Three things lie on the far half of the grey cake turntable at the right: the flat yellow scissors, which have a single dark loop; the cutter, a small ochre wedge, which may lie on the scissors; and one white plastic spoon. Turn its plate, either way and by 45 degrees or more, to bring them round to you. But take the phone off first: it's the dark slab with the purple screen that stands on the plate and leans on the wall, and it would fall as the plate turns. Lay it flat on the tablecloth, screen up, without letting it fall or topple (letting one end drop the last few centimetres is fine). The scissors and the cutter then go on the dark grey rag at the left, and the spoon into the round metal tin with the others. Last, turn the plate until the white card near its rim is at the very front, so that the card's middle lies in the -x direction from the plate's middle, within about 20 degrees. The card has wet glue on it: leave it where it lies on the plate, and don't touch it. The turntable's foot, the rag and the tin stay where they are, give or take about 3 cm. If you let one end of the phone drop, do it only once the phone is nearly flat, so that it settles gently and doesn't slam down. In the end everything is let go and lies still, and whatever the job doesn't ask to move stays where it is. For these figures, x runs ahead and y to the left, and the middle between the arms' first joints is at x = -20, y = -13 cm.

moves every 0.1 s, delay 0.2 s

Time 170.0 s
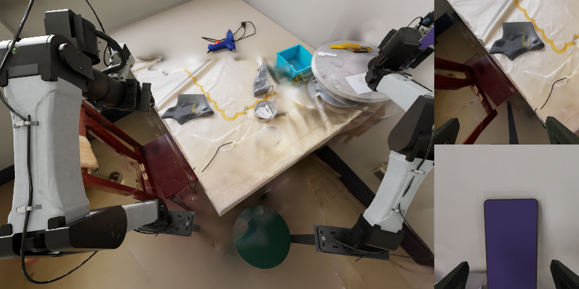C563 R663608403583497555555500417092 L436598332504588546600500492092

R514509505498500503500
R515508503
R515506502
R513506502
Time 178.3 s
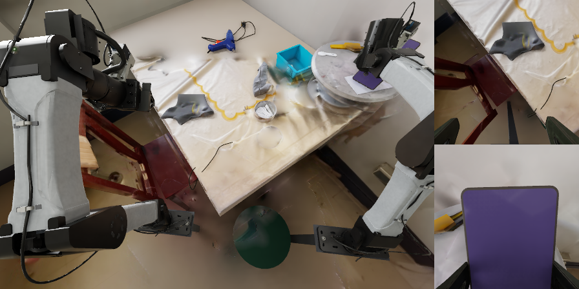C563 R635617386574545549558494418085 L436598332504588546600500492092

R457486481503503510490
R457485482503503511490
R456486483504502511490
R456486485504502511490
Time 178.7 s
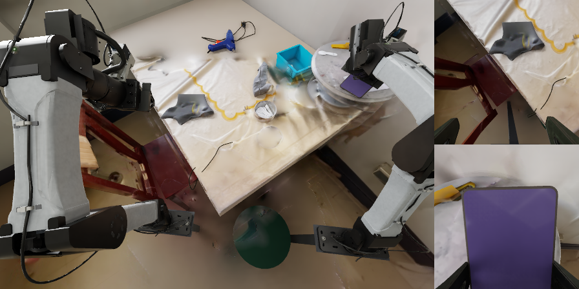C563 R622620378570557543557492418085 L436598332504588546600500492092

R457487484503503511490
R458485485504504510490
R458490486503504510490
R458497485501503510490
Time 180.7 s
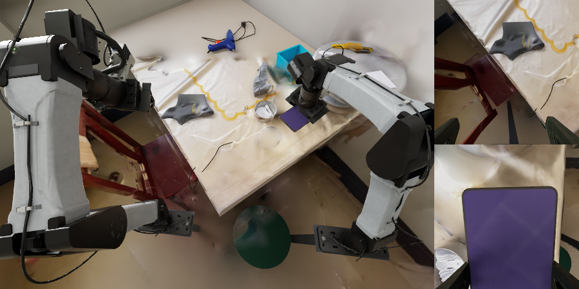C563 R571647355526595520557501418085 L436598332504588546600500492092

R492526491496500501490
R494522490495501500490
R495520491496501499490
R496519492496500499490
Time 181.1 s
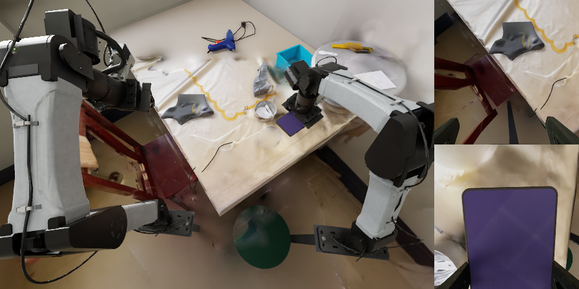C563 R569654354522596517557501418085 L436598332504588546600500492092

R496519492496500498490
R496518492496500498490
R497516492497500498490
R497516492497500498490
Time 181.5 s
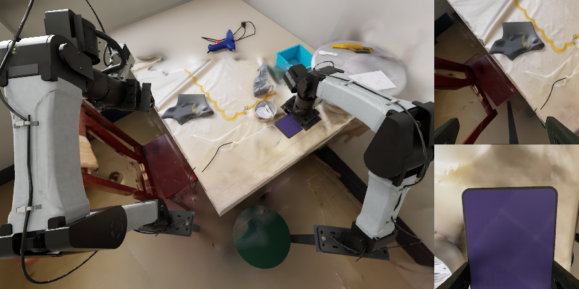C563 R569657354521596516557501418085 L436598332504588546600500492092

R497517492497500498490
R497514493497500498490
R498512492496500497490
R498510492497500497490
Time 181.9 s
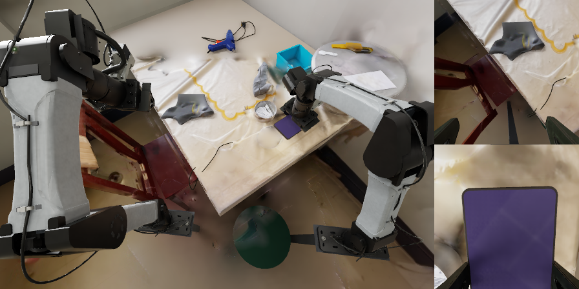C563 R569659354521596516557502418085 L436598332504588546600500492092

R498509493497500497490
R498509492497500497490
R498508493497500497490
R499507493497500498490
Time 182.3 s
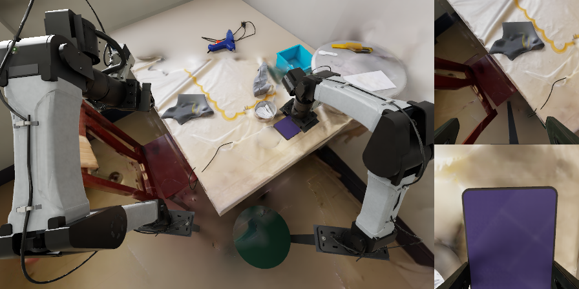C563 R568660354521597516557501418085 L436598332504588546600500492092

R501505495498501498490
R503502497
R503500499
R502500499
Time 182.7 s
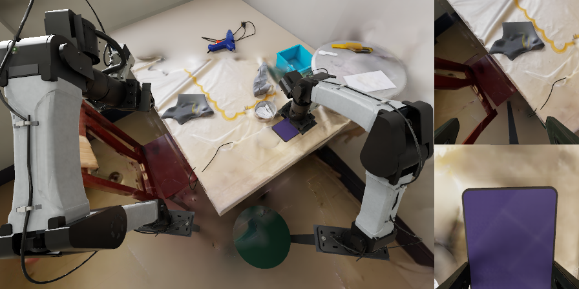C563 R567662352521597514557500418085 L436598332504588546600500492092

hold
hold
hold
hold
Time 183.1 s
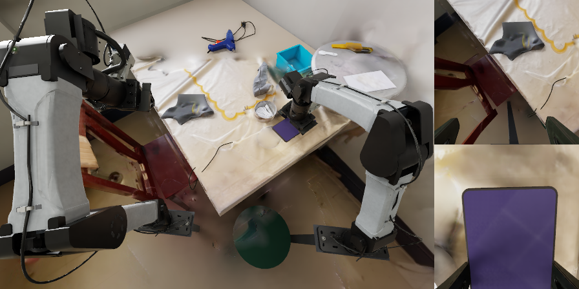C563 R568662352523596514556499417085 L436598332504588546600500492092

R500511500
R500522500
R500527500
R499526501
R499519502
R498514503
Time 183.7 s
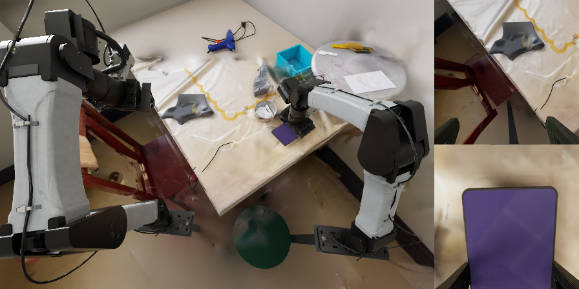C563 R568669351523596512556497417085 L436598332504588546600500492092

R499512502
R499514499
R499511497498499500514
R500508496498499501508
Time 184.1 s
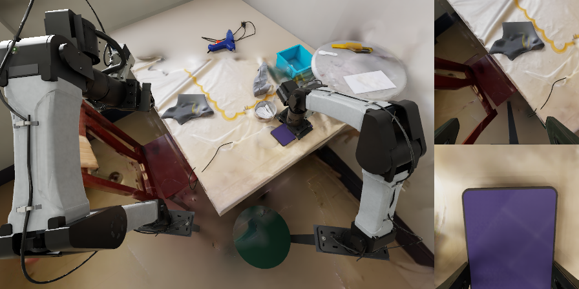C563 R568671353524596515556499417085 L436598332504589546600500492092

R499504496498500501506
R499501496
R498495498499499502500
R497488500502499503500
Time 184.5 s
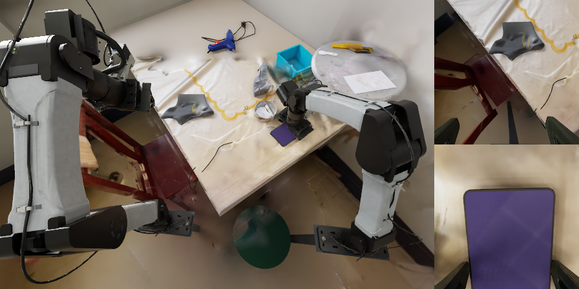C563 R568671353524596516556499417091 L436598332504589546600500492092

R497471503506499504500
R496455506510499505500
R498437513514496505489
R501428518517492504489
R507430524517487501486
R513433529516483497491
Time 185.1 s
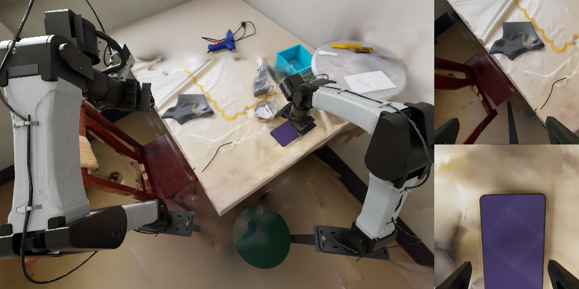C563 R568662354522595523557507418084 L436598332504589546600500492092

R518435533515480494487
R522436536515478492491
R523434537516476490487
R522432536516474490491
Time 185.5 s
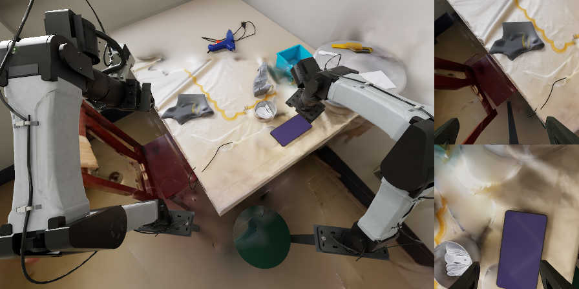C563 R571647360520591536569513429066 L436598332504589546600500492092

R522431535516474489487
R522430534516474489491
R521434533516474489478
R520437533516473490482
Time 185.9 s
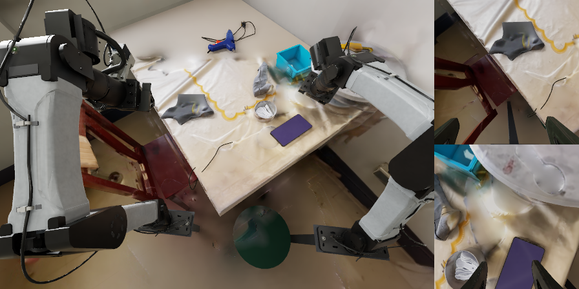C563 R578633371520584551584512447049 L436598332504589546600500492092

R520446533515474491474
R520453534514474491481
R520466535513475491480
R519478536511476491488
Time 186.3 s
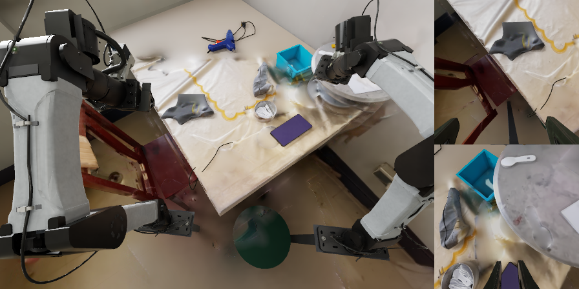C563 R586621381516575565594508468016 L436598332504589546600500492092

R511490527507481494500
R508500524504484496500
R506499523506486497500
R507496524507487498500
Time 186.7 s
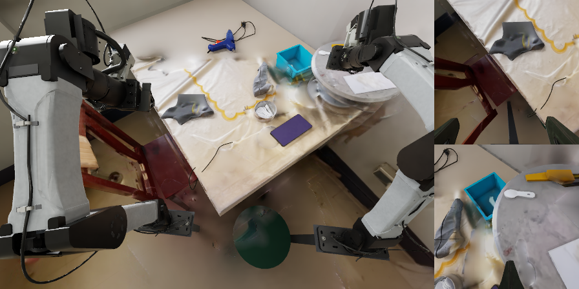C563 R594617390511568573599502484000 L436598332504589546600500492092

R507498519505490499500
R505499515504492500500
R503496514505493500500
R503494513506494501500
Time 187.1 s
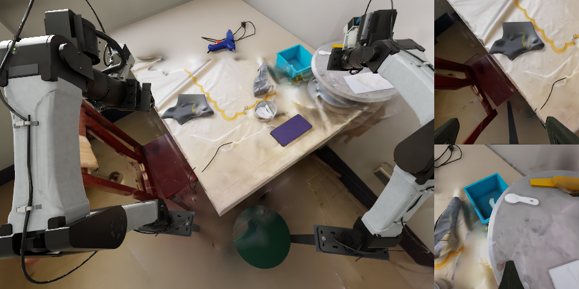C563 R597621395507567574600499492000 L436598332504589546600500492092

R503495512505494501500
R504500510503495501500
R503503509502496501500
R503502509503496502500
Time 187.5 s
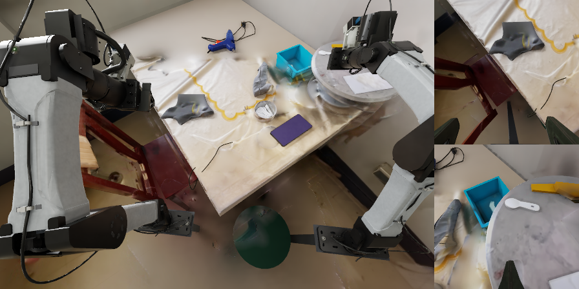C563 R598621397506565576600498494000 L436598332504589546600500492092

R502498508504496502500
R502497506503496502500
R501499504501496501500
R500500504501496501500
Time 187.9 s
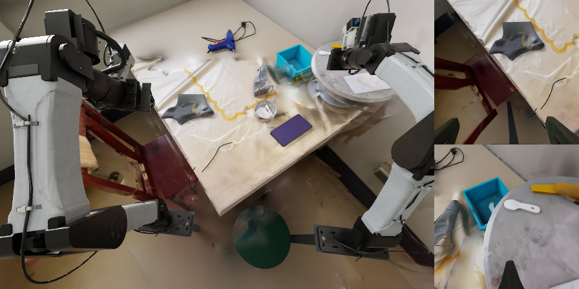C563 R598622399505564577600498494000 L436598332504589546600500492092

R501499504501496501500
R501499504501497502500
R501498503502497501500
R500495503502498501500
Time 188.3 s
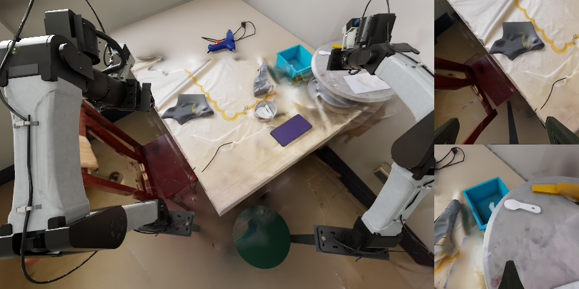C563 R598623399504564577600499496000 L436598332504589546600500492092

R499495502
R499496501
R500496501
R500496501
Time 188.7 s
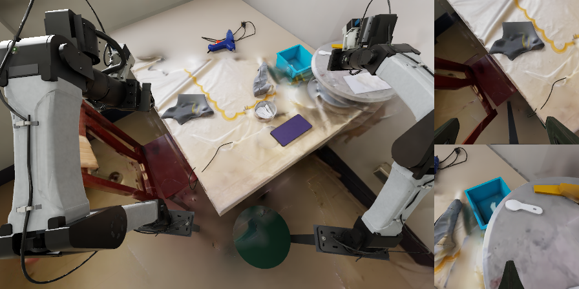C563 R598623399502564577600500498000 L436598332504589546600500492092

R501496501
R503508502499501500500
R506521504496501500500
R506528504495501500500
R504531503494501500500
R501526502495501500500
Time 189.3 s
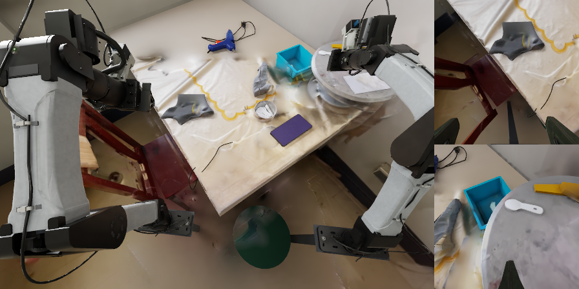C563 R599626400502565576600500497000 L436598332504589546600500492092

R500522501496500500500
R500522500496500500500
R500522498496501500500
R502520488496501500500
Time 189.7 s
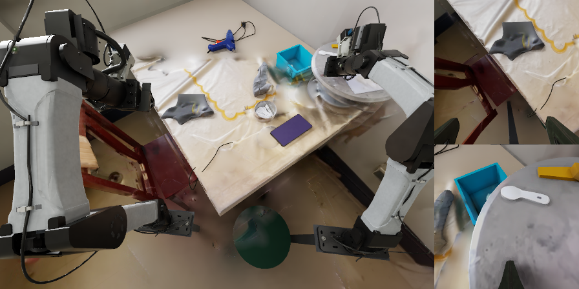C563 R600633401502568573600500497000 L436598332504589546600500492092

R504520479495501500500
R508520465493502500500
R513520456492503500500
R518520455493505500500
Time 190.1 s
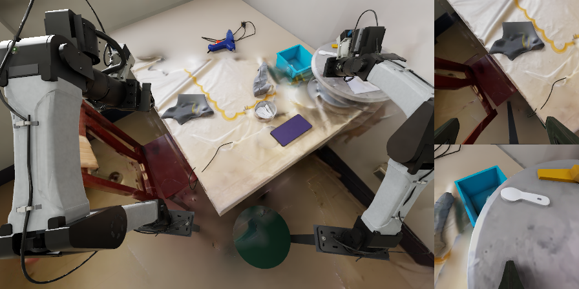C563 R600633400502566575600500497000 L436598332504589546600500492092

R522520455493506500500
R526520458493507500500
R530520459493508500500
R534520463493509500500
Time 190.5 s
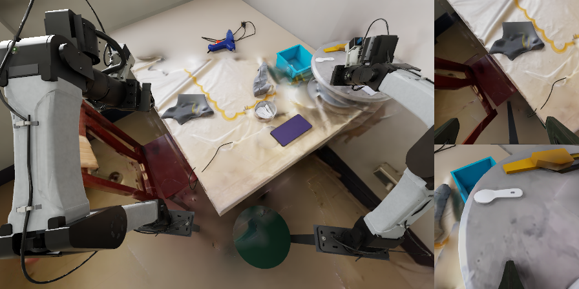C563 R605633389504567574600501494000 L436598332504589546600500492092

R536520465493510500500
R538520469494510500500
R538520472494510500500
R539520476494510500500
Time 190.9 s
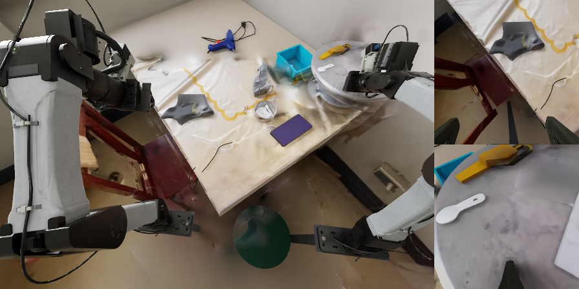C563 R615633381509567573599501486000 L436598332504589546600500492092

R538520479493510500500
R538520484493510500500
R537519489494510500500
R537519496494509501500
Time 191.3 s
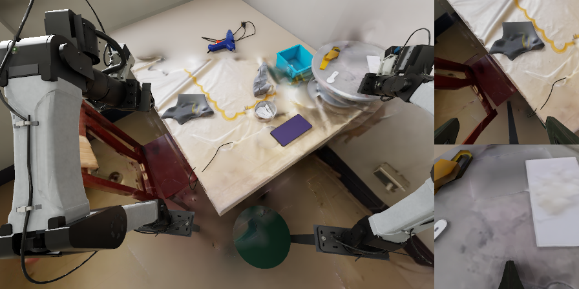C563 R628633378516567572597501477000 L436598332504589546600500492092

R538519501494509501500
R531519502494507501500
R522519501494506501500
R511516497494504501500
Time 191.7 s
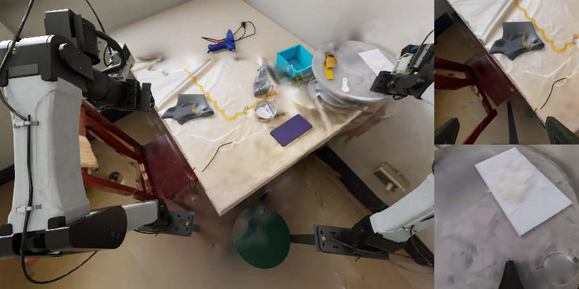C563 R641633379523567571595501469000 L436598332504589546600500492092

R504513494495503501500
R501507492496502500500
R500501491497502500500
R499487490500502499514
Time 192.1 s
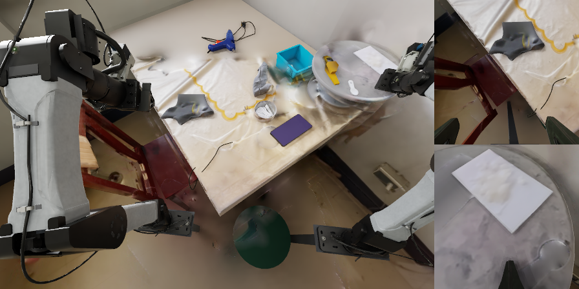C563 R645633381524567570594501466000 L436598332504589546600500492092

R498473489503502498507
R493460491506500497510
R488449494508499496505
R478454501508497496514
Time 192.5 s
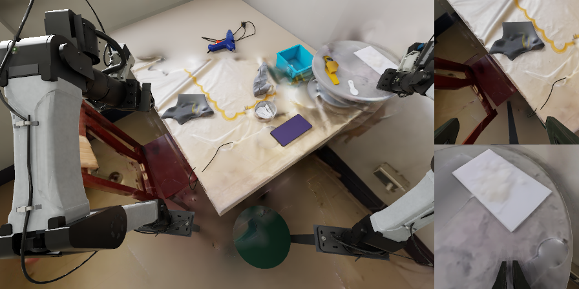C563 R644632380524567570594501466009 L436598332504589546600500492092

R473463507506495497510
R463473515505492498515
R460479518504491498511
R459484519502490498515
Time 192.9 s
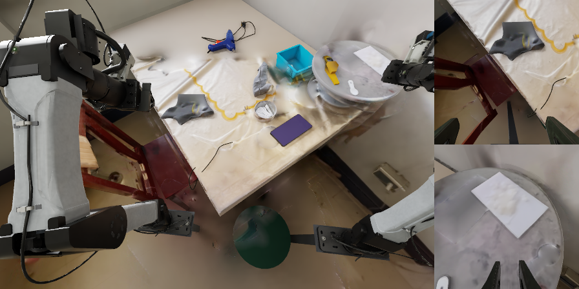C563 R640622381524561575595501469025 L436598332504589546600500492092

R460490520501490499510
R460497521500490499515
R459504521499490500511
R458504521498489500514
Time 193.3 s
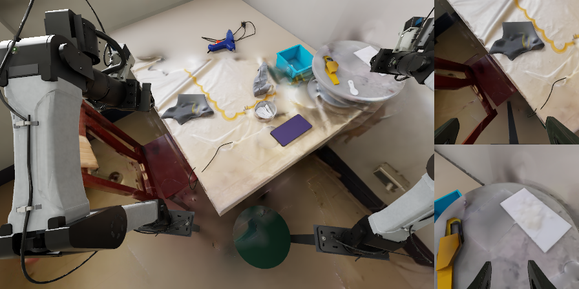C563 R629615388517557580598500479045 L436598332504589546600500492092

R459502521499489500509
R470500514499492500500
R473503511499494500500
R475506511499495500500
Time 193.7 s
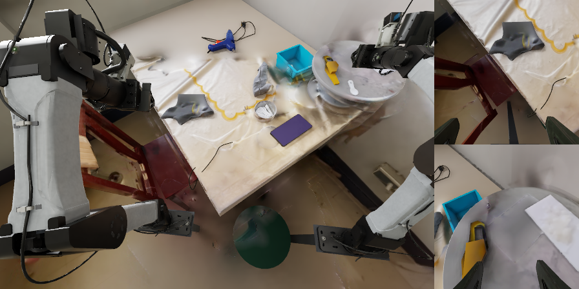C563 R618616395509557582599500489061 L436598332504589546600500492092

R474507511499495500500
R479507508499496500500
R482506506499497500500
R484505506
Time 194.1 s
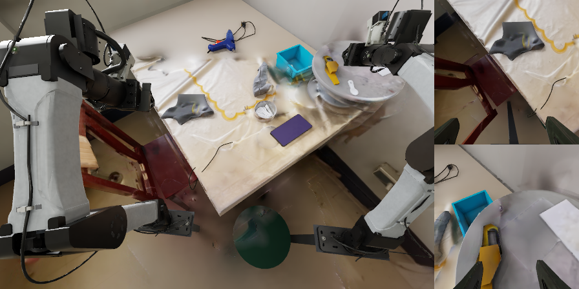C563 R612617399505557582600500494061 L436598332504589546600500492092

R484505506
R484506506500498500500
R486504506
R487505505
